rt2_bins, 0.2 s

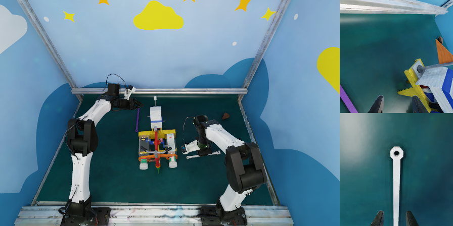R 286 -234 49, 0 -1 -100, 99 15 0, 26. L 571 116 114, 35 -76 -55, -45 -65 61, 35. Camera -99 -61 871, 63 -1 -78, -1 -100 0

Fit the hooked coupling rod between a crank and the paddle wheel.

0 129 128 127 129 128 128 182 128 128 128 128 128 128 160
